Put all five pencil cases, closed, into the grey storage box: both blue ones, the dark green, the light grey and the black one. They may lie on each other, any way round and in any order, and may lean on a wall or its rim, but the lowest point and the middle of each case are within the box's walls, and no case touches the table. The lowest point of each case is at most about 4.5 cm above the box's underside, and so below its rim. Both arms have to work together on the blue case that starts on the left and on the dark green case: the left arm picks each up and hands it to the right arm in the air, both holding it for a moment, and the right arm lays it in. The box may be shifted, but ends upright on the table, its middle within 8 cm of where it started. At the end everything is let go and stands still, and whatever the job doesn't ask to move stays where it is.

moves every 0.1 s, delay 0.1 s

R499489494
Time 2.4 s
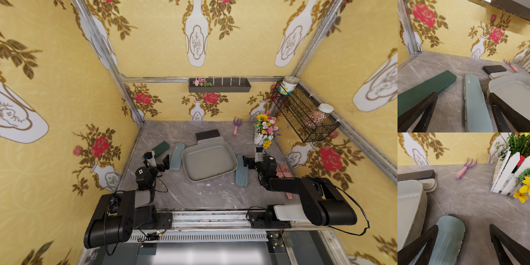C549 R586683356489547588599508508090 L441666348516515598597480487090

R499477488499500500500
R493463472493503500500
R488459458486505500500
R480478444474509500500
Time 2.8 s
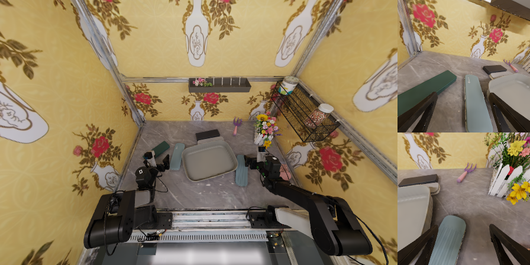C549 R584673352489546588599508508090 L441666348516515598597480487090

R479502433462514500500
R481534426452518498500
R487548424449522495500
R494548429453524493500
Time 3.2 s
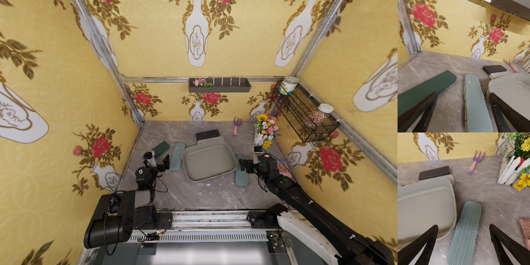C549 R570666336488567574599513504090 L441666348516515598597480487090

R496541436459525493500
R500529451470523494500
R500518463479519496500
R503506480489514498500
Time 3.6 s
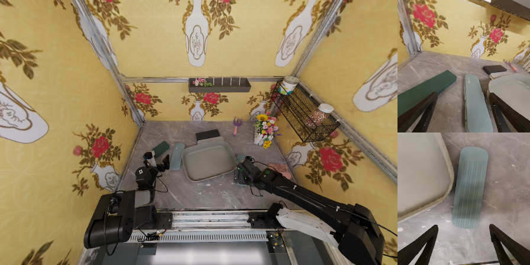C549 R566681317504592539599502484090 L441666348516515598597480487090

R502499490495509499500
R502495496498506500500
R500494498499503500500
R499494499
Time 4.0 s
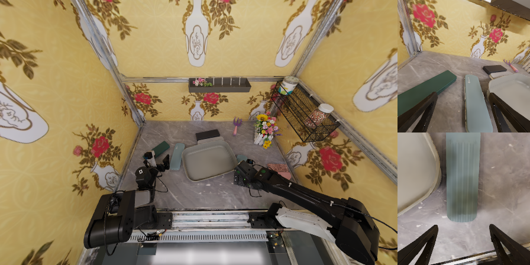C549 R566683314508594532597500475090 L441666348516515598597480487090

R499494500
R499495500
R500498499
hold
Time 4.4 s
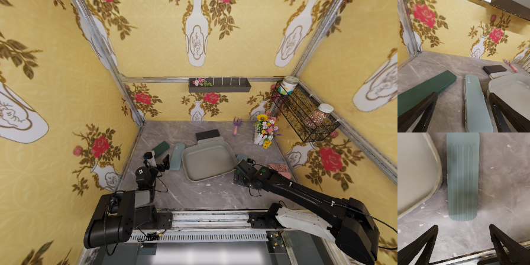C549 R566681314508594532597500474090 L441666348516515598597480487090

hold
hold
hold
hold
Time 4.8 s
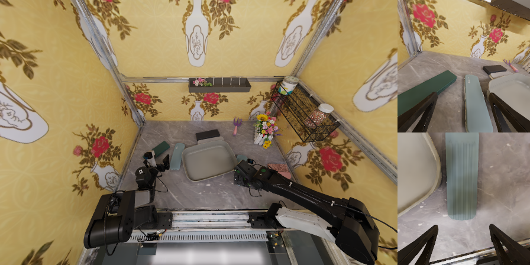C549 R566681313509595531597500474090 L441666348516515598597480487090

R500508508
R501515515
R500526518
R500534516502500501500
R499533510
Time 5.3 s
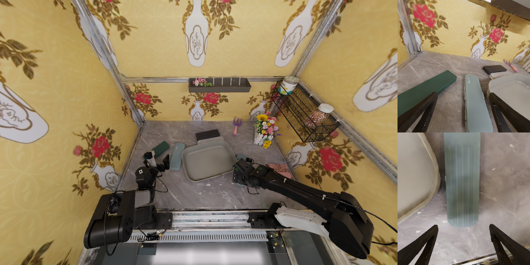C549 R566686317510595530596498473090 L441666348516515598597480487090

R499528507
R497520507503499502500
R498518505502499502500
R500514503
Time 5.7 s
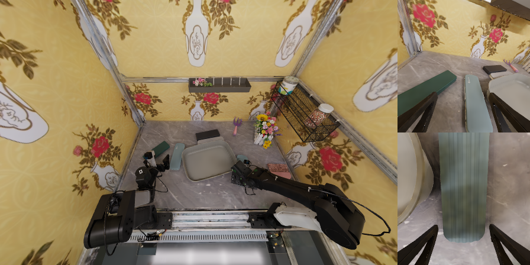C549 R566693318510595531596498473090 L441666348516515598597480487090

R501509501
R502506500
R503505499
R504506498
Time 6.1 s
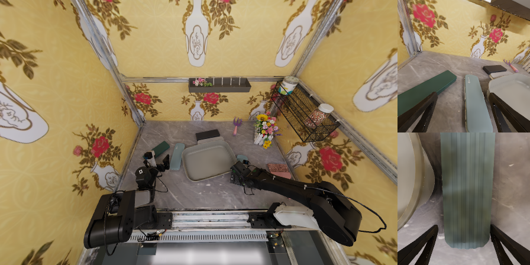C549 R565695319509594532596500473090 L441666348516515598597480487090

R504506498
R503505498
R501502499
hold
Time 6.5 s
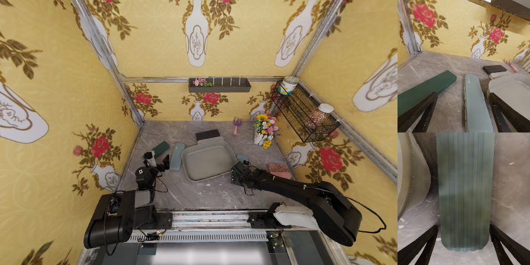C549 R566696319509594532597499474090 L441666348516515598597480487090

hold
hold
hold
R500500500500500500460
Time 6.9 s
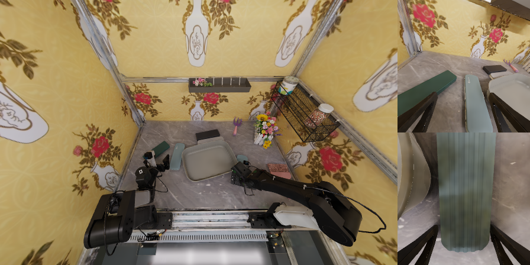C549 R566696319509594532597499474090 L441666348516515598597480487090

R500501500500500500460
R500501500500500500460
R501501500500500500460
R501501500500500500460
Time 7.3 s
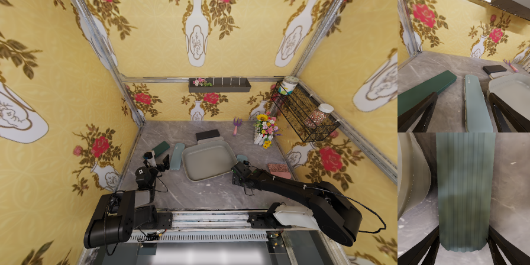C549 R566696319509594532597500474075 L441666348516515598597480487090

hold
R508490498
R516479496
R526464493
R531454491
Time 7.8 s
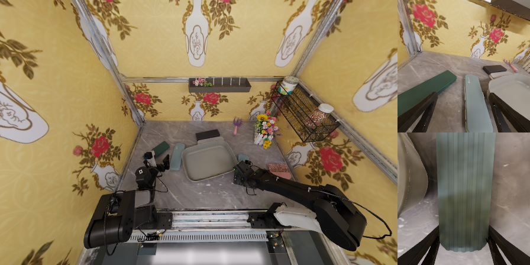C549 R569694319508594532596501473075 L441666348516515598597480487090

R532444495499491498490
R529436501499482497490
R513442512498468497490
R498453518498457497490
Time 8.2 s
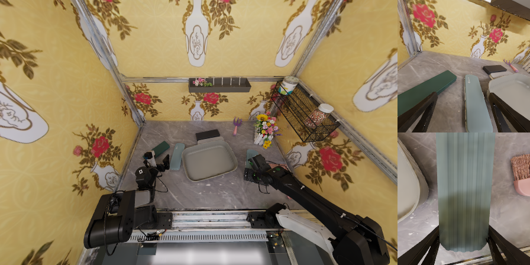C549 R579677320506593535597502476075 L441666348516515598597480487090

R481469523497449497490
R471478528498447498490
R464483533500446500490
R461484537502447501490
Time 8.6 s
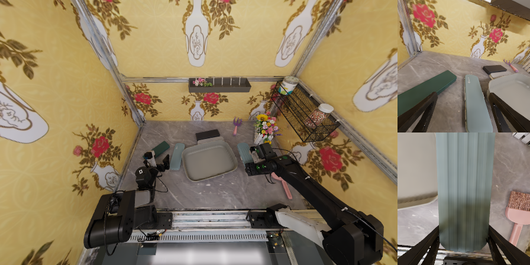C549 R577669327495595530598499519075 L441666348516515598597480487090

R458485540504447502490
R455486542505448503490
R453488543505448504490
R451490542505449505490
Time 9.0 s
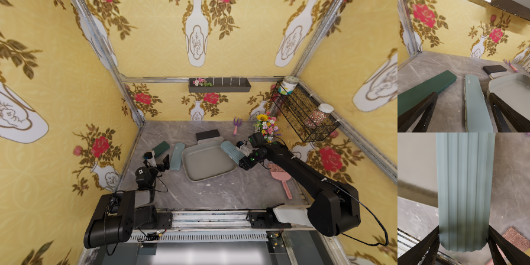C549 R567669339483596521578501562075 L441666348516515598597480487090

R449492539505448505490
R448494535503448505490
R448496532502449504490
R448498530501449504490
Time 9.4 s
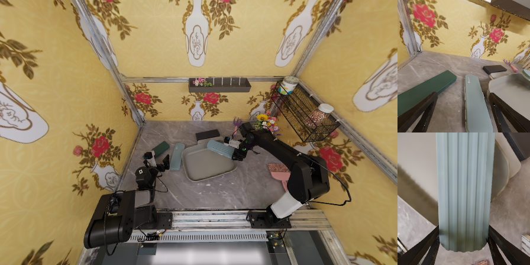C549 R554670354473595513541500591075 L441666348516515598597480487090

R450500525500451504490
R452501521498452503490
R461501512497460503490
R469500503496468502490
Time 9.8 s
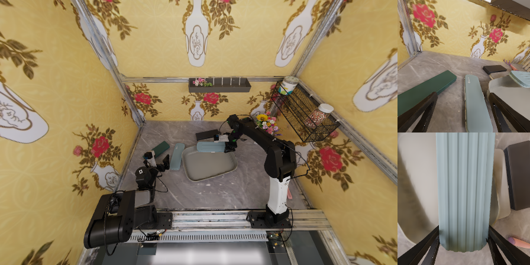C549 R540672369469595503497496600075 L441666348516515598597480487090

R482498489494479502490
R489495485494487502490
R492494484494493503490
R492494487495496503490
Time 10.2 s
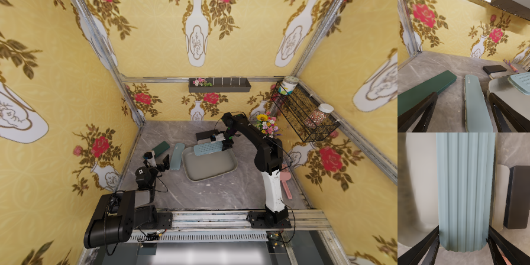C549 R536674370470595496477497597075 L441666348516515598597480487090

R491494490496497503490
R490494492497498503490
R491495493497498503490
R493498494497499502490
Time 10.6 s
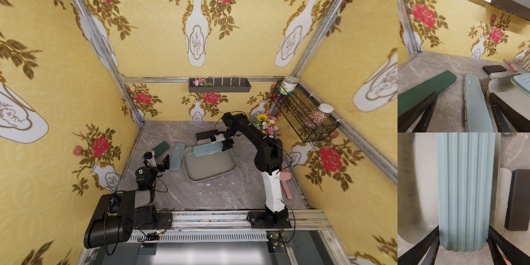C549 R535672369469595493475498597075 L441666348516515598597480487090

R497501496
R500502499
hold
hold
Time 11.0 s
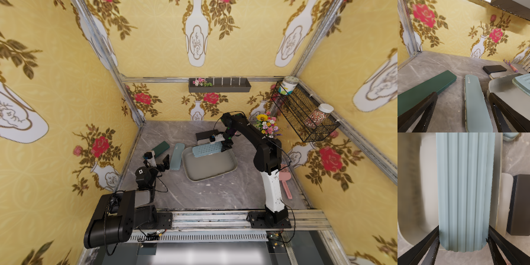C549 R534672367467594490474501596075 L441666348516515598597480487090

hold
hold
R502517502500500499490 L505505498494501502500
R504535502499499498490 L511510495488501504500
R505552502 L520518491477502509500
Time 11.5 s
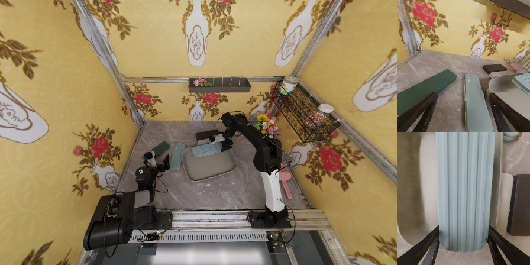C549 R534673367467594490474501596075 L441667347517517597597480487090

R505562503499498498490 L525528489467502513500
R504553506 L524543485457501515500
R502540508504498500490 L520556478451499517500
R501527509505499500490 L511557476456497516500
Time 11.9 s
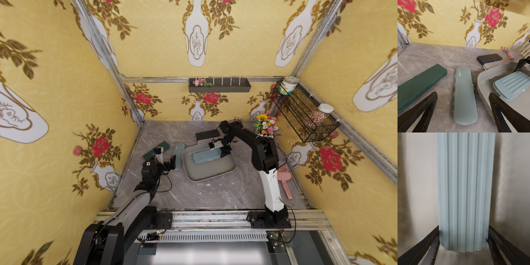C549 R535690366470594485472506596075 L453667347521538590597486483090

R501521507505499500490 L505547476464497515500
R502516506503500500490 L496531482477496510500
R504513503 L493516489487495507500
R505509501501500499514 L493505495494496504500
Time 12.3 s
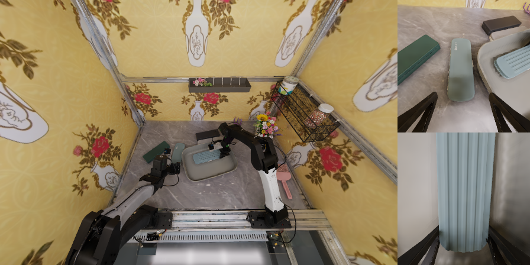C549 R534695367468594488472503596075 L457679341515568572599493486090

R504506500501500499510 L496500499498497502500
R504504500501500499509 L497496502
R504503500 L498495503
R504500500 L499495503
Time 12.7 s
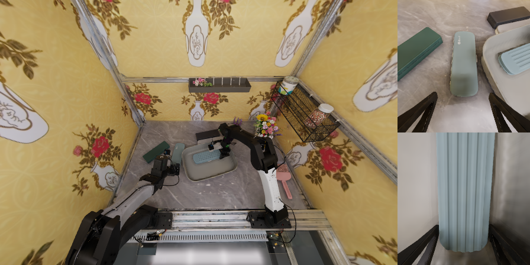C549 R534695368468594489472502596085 L456681340512571569599495488090

R503498501 L500496502
R503485500 L500499501
R503472501
R501462497501506498500
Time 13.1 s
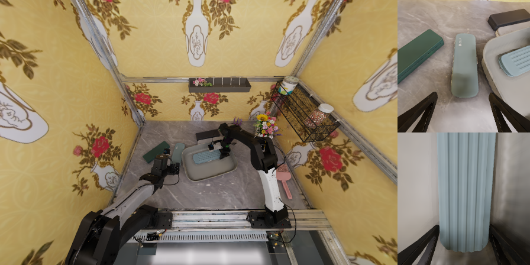C549 R534695368468594488472502596085 L455680340511571570599495489090

R499457493501512498500
R498461482499524496505
R494463475499535494505
R491470470498542492500
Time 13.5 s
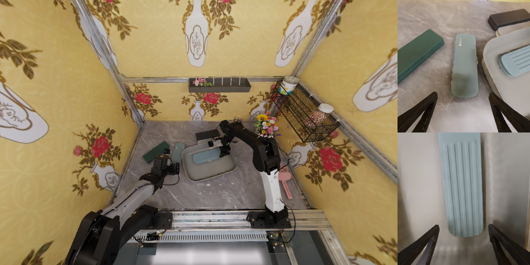C549 R533686365468594490484505599088 L455680340511571570599495489090

R489476475499547492500
R490481480500550491500
R492483482501552491500
R493483482501553491500
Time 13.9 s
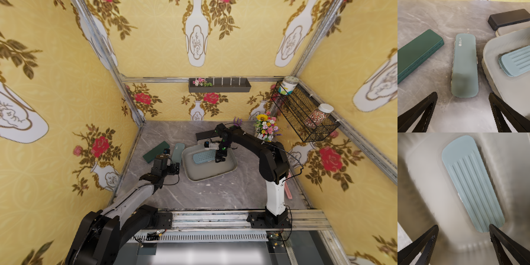C549 R529681354475597495523511597089 L455680340511571570599495489090

R493482481502554492500
R494481482502554492500
R495482481502554492500
R497483481502553492500
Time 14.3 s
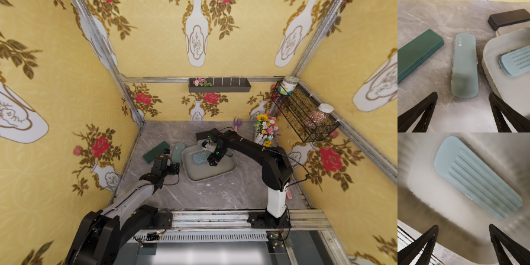C549 R524679345485599502564509576089 L455680340511571570599495489090

R499484479501551492500
R501484485502543493500
R502482491504536495500
R503482500506525497500
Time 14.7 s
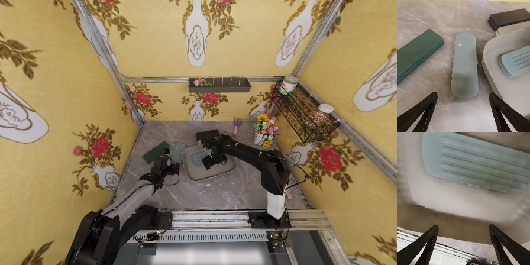C549 R521678337495600502590504543089 L455680340511571570599495489090

R504485504506516498500
R505486506507509499500
R504486507507505499500
R503486507507503500500
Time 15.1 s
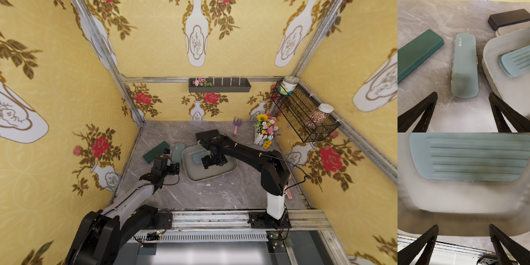C549 R521677336497600502596502529089 L455680340511571570599495489090

R502486507507502500500
R501486506506502500500
R501489505505501500500
R500494503
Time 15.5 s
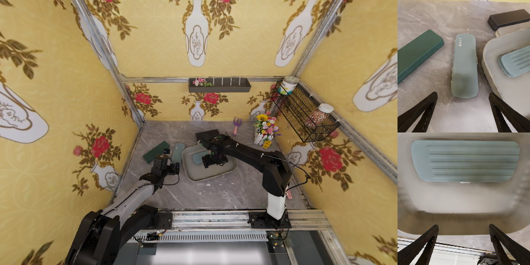C549 R522675337498600506596500527089 L455680340511571570599495489090

hold
hold
hold
hold
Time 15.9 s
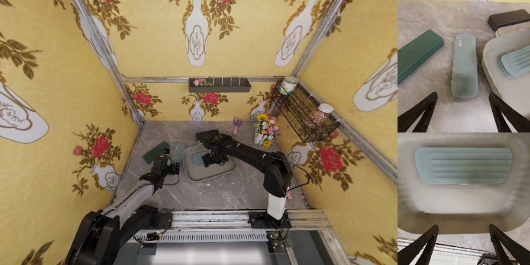C549 R522673337498600508596499526089 L455680340511571570599495489090

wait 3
R501514496 L502508506
R502527492 L504517512
R504540486 L505527514500501500500
R503545484 L505529513
R501535484501501503500 L503525508503501499500
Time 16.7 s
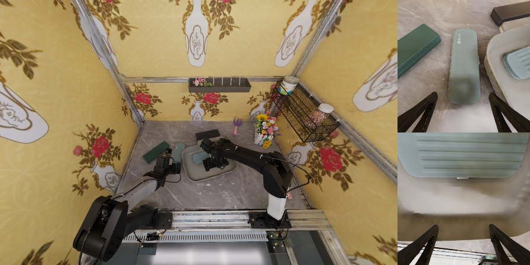C549 R524682333502600505596497527089 L456686343511573568599496489090

R500525483503501504500 L502521504503501499500
R499512483503501505500 L502514503504500499500
R500505481503501505500 L502512502503500499500
R502502480502501503500 L501508500
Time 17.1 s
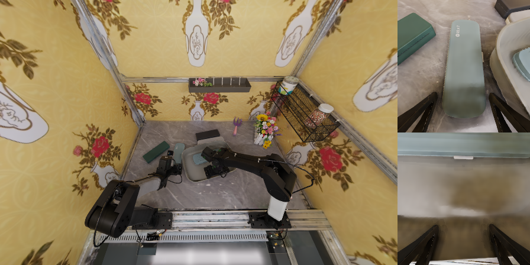C549 R526690327500600506596498528089 L457694345511572568599495489090

R505503477 L500505499
R508504475 L499503497
R510506474 L499504496
R511506475 L498506494
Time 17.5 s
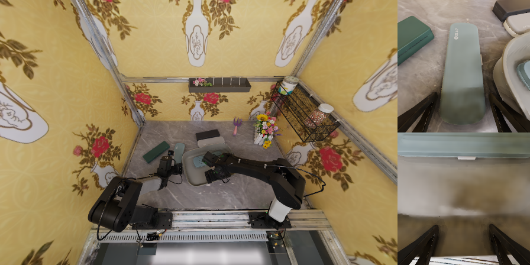C549 R526689320498600508596500528089 L458694346512570570599495488090

R510505476 L498506494
R508505484 L498506494
R506505490 L499504496
R505505495 L499502498
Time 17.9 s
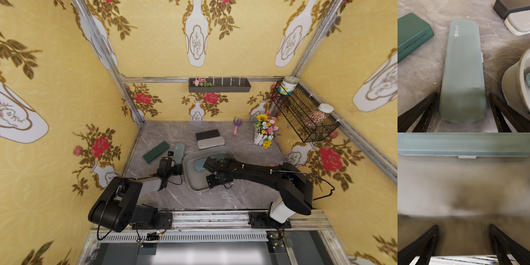C549 R528689314498600508596500528089 L457695345512571570599495488090

R506506496
R506506496
R506506496
R505504496
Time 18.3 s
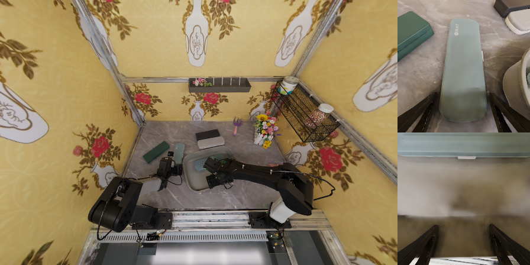C549 R528690314498600509596500527089 L457695345512571570599495488090

R503502497
R501501498
hold
hold
